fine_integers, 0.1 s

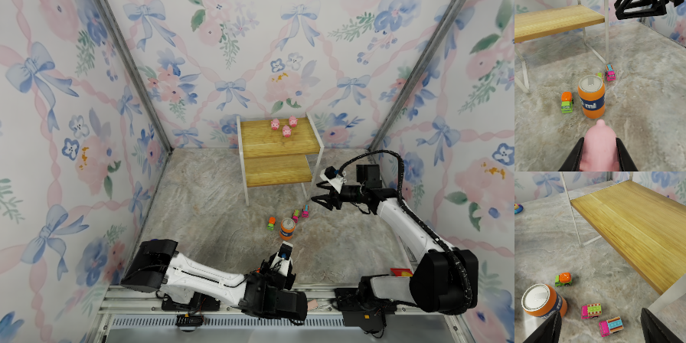R 320 -150 204, 37 79 -48, 90 -44 -4, 69. L 102 -11 170, 85 -36 -37, -40 -92 -1, 25. Camera -126 75 878, 63 0 -78, 0 -100 0
31958,-15018,20402,-19710,-11931,-11259,6904,10194,-1110,16984,23834,-5030,16153,2477

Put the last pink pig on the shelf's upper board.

31359,-16364,13520,-17421,-13098,-11208,7037,14914,-786,22767,24573,-4390,16468,0
